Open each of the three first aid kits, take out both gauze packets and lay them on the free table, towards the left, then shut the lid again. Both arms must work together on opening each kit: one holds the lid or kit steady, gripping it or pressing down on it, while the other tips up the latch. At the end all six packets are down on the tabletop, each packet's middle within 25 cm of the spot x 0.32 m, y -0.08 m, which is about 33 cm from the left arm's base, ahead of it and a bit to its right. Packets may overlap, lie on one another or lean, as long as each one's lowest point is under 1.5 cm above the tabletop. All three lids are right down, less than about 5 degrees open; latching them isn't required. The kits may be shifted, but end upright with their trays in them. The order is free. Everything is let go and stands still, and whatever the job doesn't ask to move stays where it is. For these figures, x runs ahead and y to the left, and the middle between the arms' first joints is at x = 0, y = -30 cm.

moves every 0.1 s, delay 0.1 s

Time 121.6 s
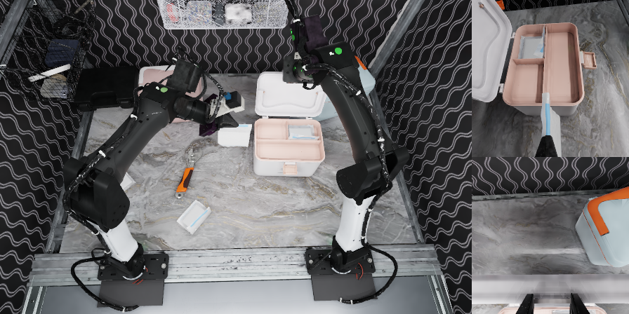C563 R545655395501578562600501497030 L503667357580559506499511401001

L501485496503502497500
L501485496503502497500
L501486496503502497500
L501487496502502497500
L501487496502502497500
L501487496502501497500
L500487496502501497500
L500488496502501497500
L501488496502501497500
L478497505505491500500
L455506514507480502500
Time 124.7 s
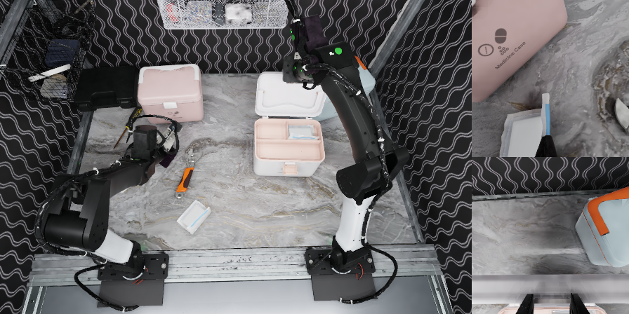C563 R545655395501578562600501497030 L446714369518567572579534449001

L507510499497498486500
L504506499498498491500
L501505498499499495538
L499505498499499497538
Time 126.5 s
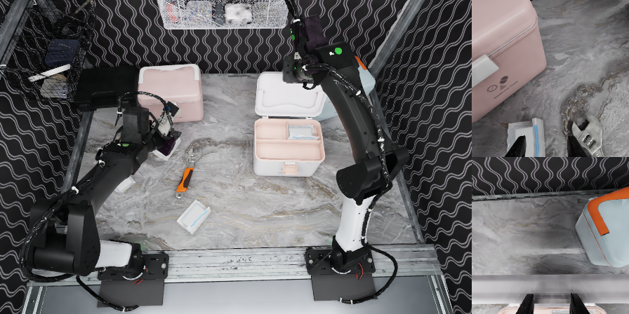C563 R545655395501578562600501497030 L457692368540564566579512441038

L580486490496534493500
L579481493498534493500
L579477494499534492500
L579476493500534492500
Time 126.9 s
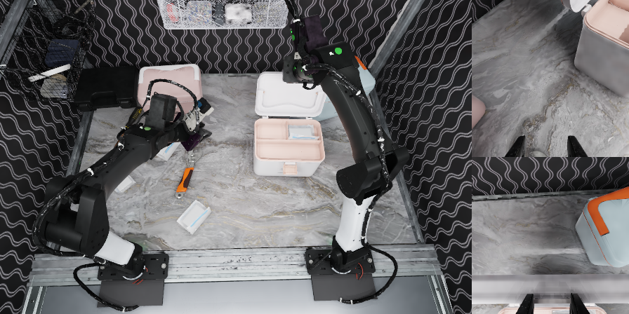C563 R545655395501578562600501497030 L483687367564563545555504417038

L579478491500535492500
L578480490499535492500
L575484489499535492500
L572489488499535493500
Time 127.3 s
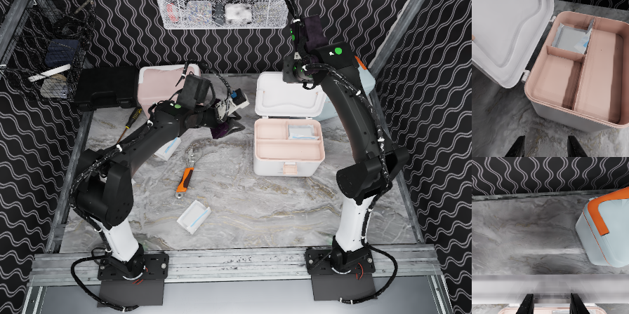C563 R545655395501578562600501497030 L510679368580556520523502403038

L564502487498525492500
L557513486497515492500
L542521487496507493500
L537517495498502492500
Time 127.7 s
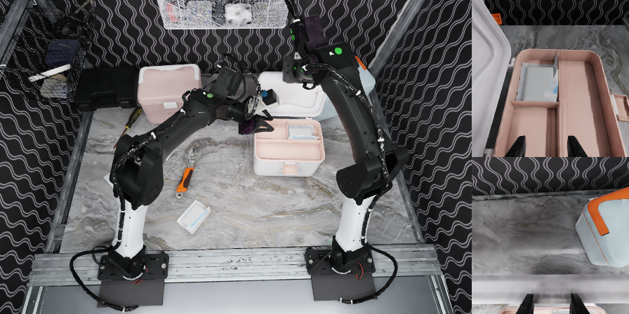C563 R545655395501578562600501497030 L532680366586550499498501400038

L527512502500500492500
L522511504500499493500
L516510505500499495500
L512509504499499496500
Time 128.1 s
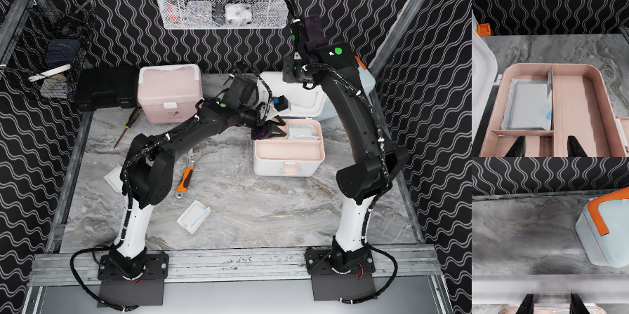C563 R545655395501578562600501497030 L541683365589545498497501400038

L508509502
L505508501
L502509501
L502510501
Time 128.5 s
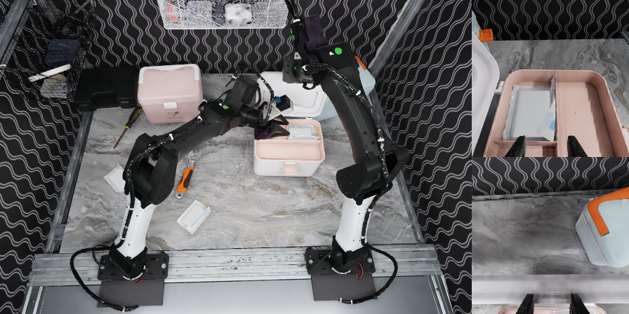C563 R545655395501578562600501497030 L543683365590543498497502400038

L501510501
L501510501
L501510500
L501510500
L501510500
L501509500
L501509500
L501509500
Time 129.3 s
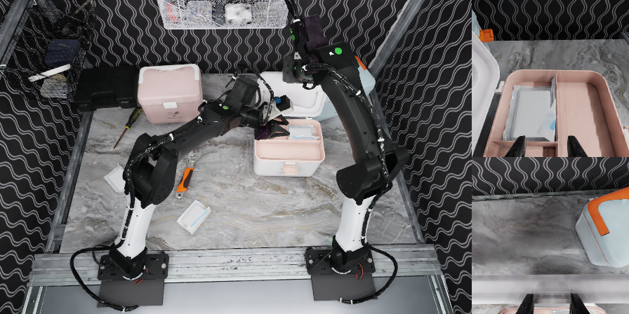C563 R545655395501578562600501497030 L543683365590543499498501400038

L501507500
L501507500
L501507500
L501507500
L501507500
L501506500
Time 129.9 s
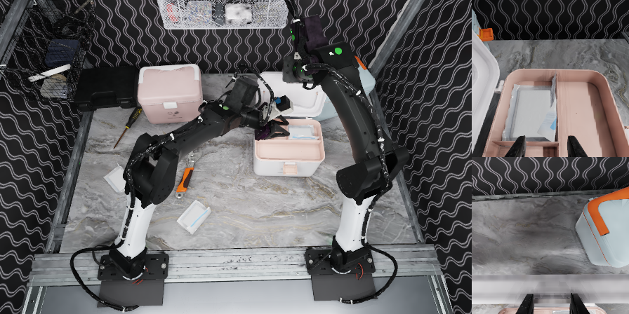C563 R545655395501578562600501497030 L543684365590543498498501400038

L500504500
hold
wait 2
L509505498
L516510496
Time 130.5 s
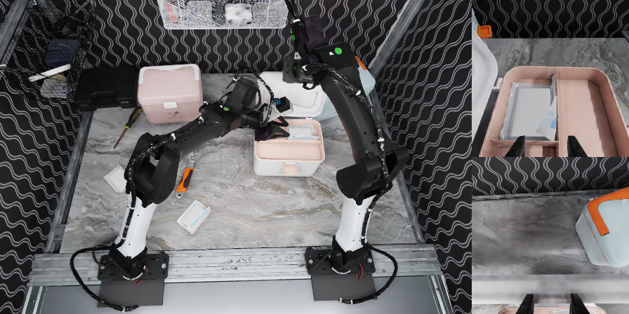C563 R545655395501578562600501497030 L543685365590543498498500400038

L517510496
L517508498
L514503503
L513499507503497499500
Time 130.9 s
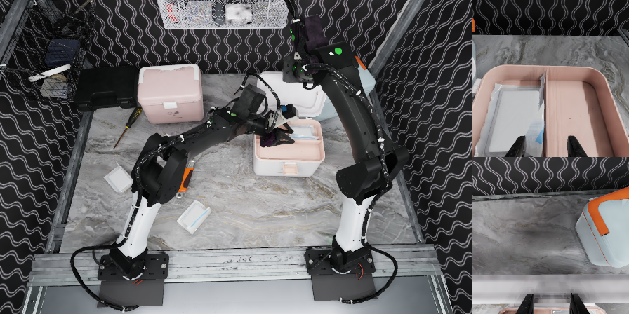C563 R545655395501578562600501497030 L548691362590543494495497400038

L510496508504497499500
L510494508504498499500
L510493508504498499500
L511495508503498499500
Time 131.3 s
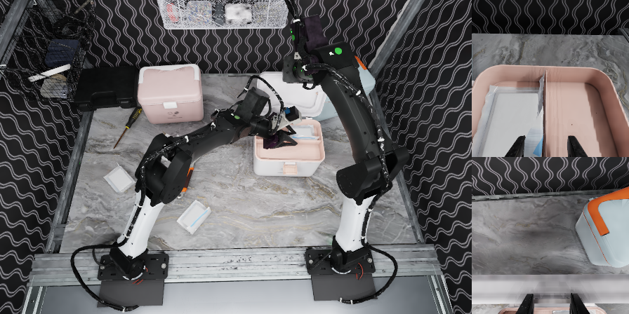C563 R545655395501578562600501497030 L551693362590543495495497400038

L510497506503498499500
L510497506503498500500
L508497506503497500500
L506497507502497500500
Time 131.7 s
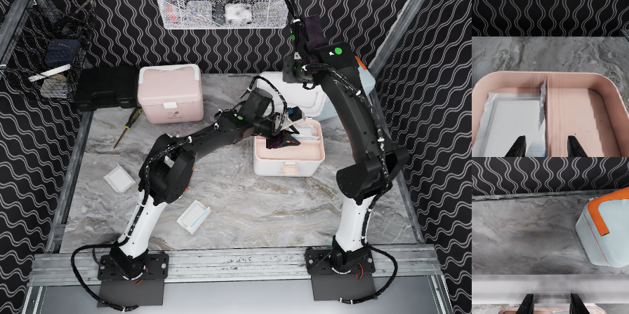C563 R545655395501578562600501497030 L553693363590543495495498400038

L503496506502497500500
L502496507502498500500
L502496506502498500500
L502497506502498500500
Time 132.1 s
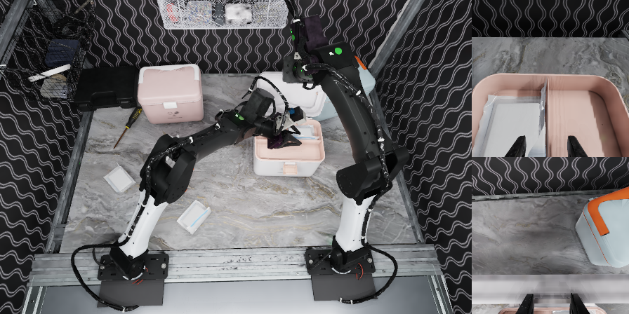C563 R545655395501578562600501497030 L554693363590543495495498400038

L502496506502498500500
L502497506502498500500
L502496506502498500500
L502496506502498500500
L502496506502498500500
L502496506502498500500
L502497506502498500500
L501496506
L501496504
L500496503
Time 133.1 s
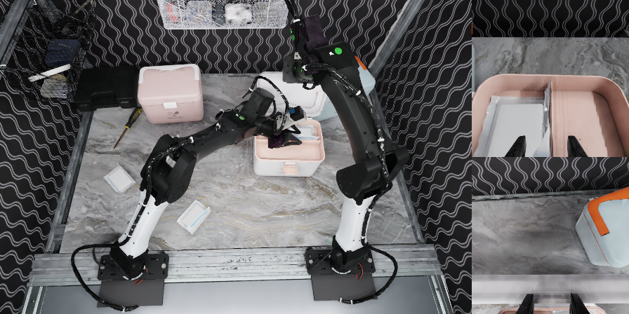C563 R545655395501578562600501497030 L554693363590543496496499400038

L500497503
L500497503
L500497503
L500497503
L500497503
L500497503
L500497502
L500498502
hold
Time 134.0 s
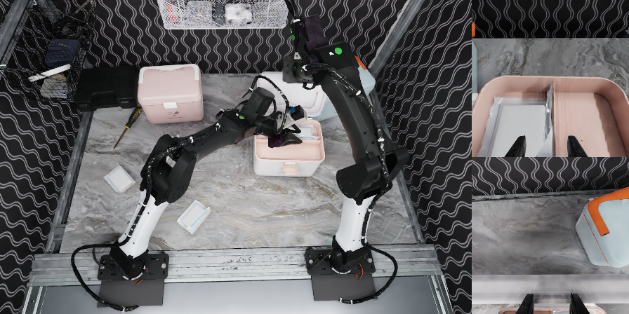C563 R545655395501578562600501497030 L554693364590543497497500400038

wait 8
L500501500
L500501500500500500495
L500501500500500500495
L500501500500500500494
L500501500500500500494
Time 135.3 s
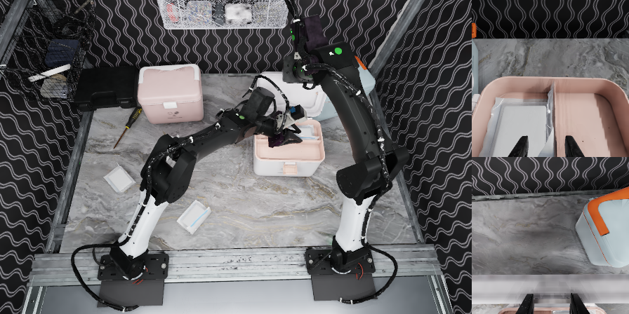C563 R545655395501578562600501497030 L554692364590543497497500400033

L500501500500500500494
L500501500500500500494
L500501500500500500494
L500501500500500500494
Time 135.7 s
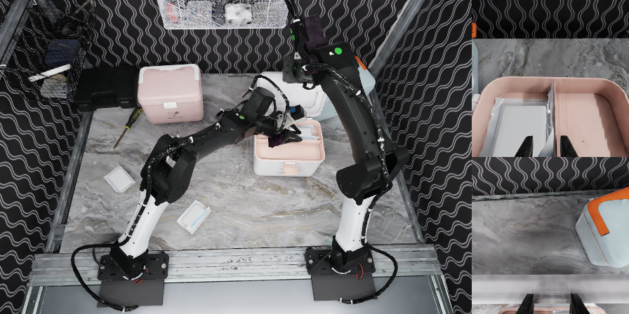C563 R545655395501578562600501497030 L554692364590543497497500400025

L500501500500500500494
L500501500500500500494
L500501500500500500494
L500500500500500500494
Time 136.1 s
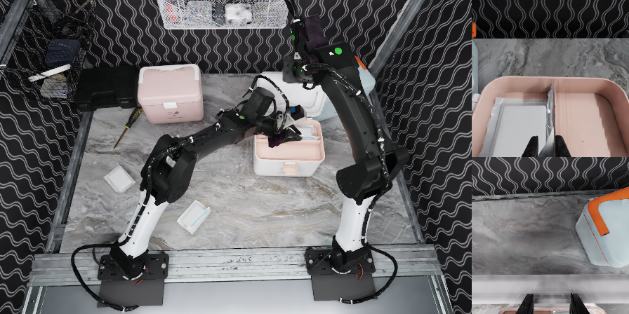C563 R545655395501578562600501497030 L554693364590543497497500400017

L500500500500500500494
L500500500500500500495
L500500500500500500495
L500500500500500500495
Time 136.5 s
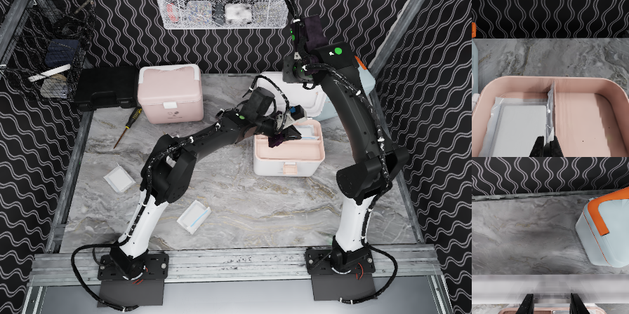C563 R545655395501578562600501497030 L554693364590543497497500400006

hold
hold
hold
hold
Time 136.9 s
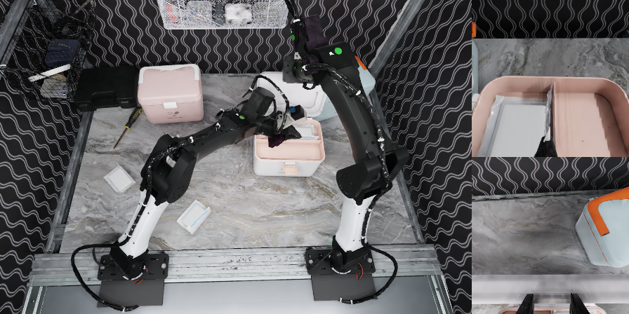C563 R545655395501578562600501497030 L554693364590543497497500400001

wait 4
L500488497502500500500
L500477495505500501500
L499467489513499500500
L499457483520500499500
L497450476525500498500
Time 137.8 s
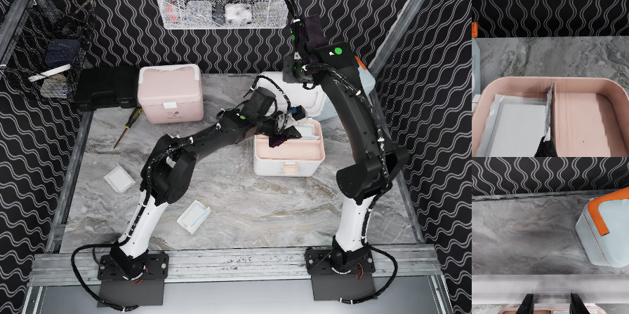C563 R545655395501578562600501497030 L554692363589545500498504400001

L498445475528501496500
L498448472527501496500
L498453472526501497500
L490457478524500498500
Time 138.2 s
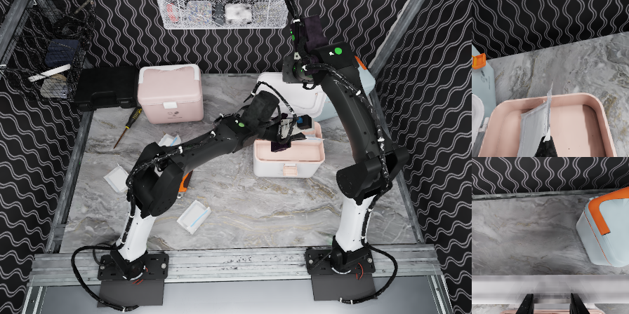C563 R545655395501578562600501497030 L555681355590543509497526404001

L482459483521499498500
L461460494513498500500
L444461501506497502500
L429467509498496505500
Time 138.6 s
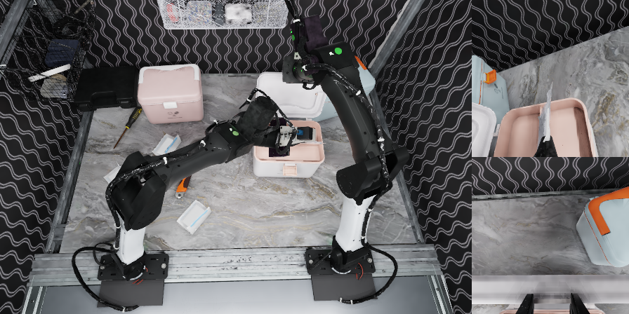C563 R545655395501578562600501497030 L550672349589542515496541409001

L422476509492497507500
L422487502486500509500
L423496495481502510500
L424496491479504509500
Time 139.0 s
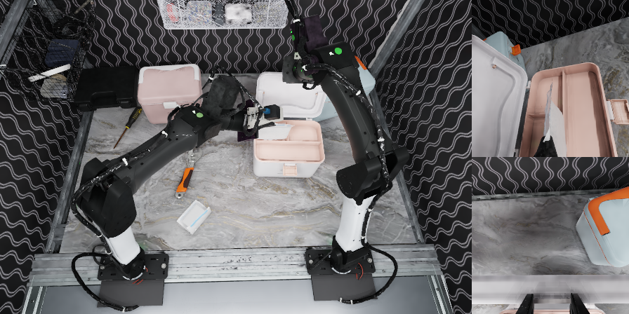C563 R545655395501578562600501497030 L526665357585549520502535406001

L425490490479504507500
L449486484485505504500
L475489478490507501500
L494495474493507500500
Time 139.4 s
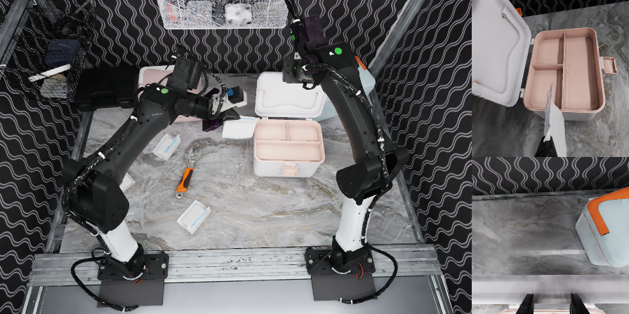C563 R545655395501578562600501497030 L504664361581558514503519402001

L500495477495507499500
L500493483497505498500
L501491486498504498500
L501491488499504498500
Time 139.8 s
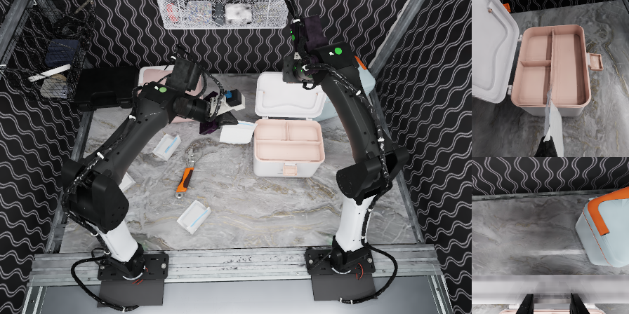C563 R545655395501578562600501497030 L503665358580559509500515401001

L501490489499503498500
L501490489500503497500
L501490489500503497500
L501490490500503497500
L501490490500503497500
L501490490500503497500
L501490489500503497500
L501490489500503497500
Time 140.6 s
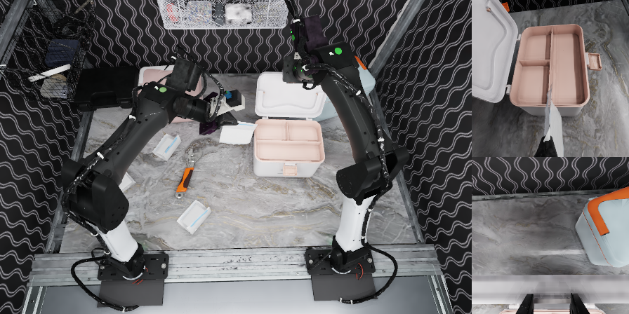C563 R545655395501578562600501497030 L503665358580559508500514401001

L501491490500503498500
L501491491500503498500
L500491491500503498500
L500491491500502498500
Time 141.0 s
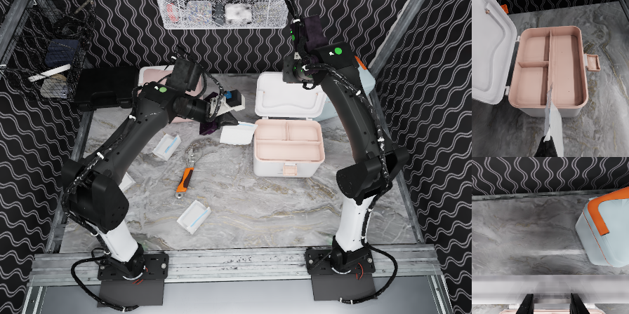C563 R545655395501578562600501497030 L503665357581559508499514401001

L500491491
L500492492
L500492492
L500491492
L500491492
L500492492
L474497500502491501500
L448502509504479503500
R499499489508500499500 L425507516506469505500
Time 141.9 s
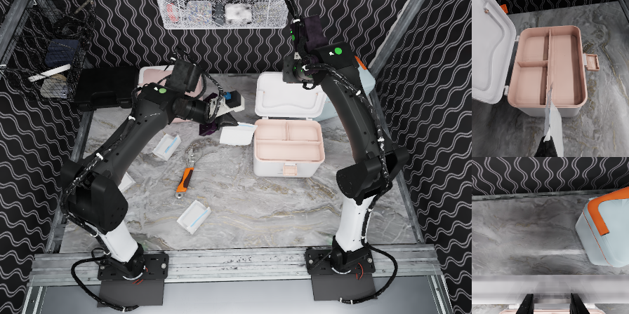C563 R545655395501578562600501497030 L501666357580559509502513401001

R498499478515500499500 L416505525509463506500
R500496464521500499500 L418508528510464506500
R499497458521500498500 L420513528509466506500
R499501462523500498500 L419517528509466506500
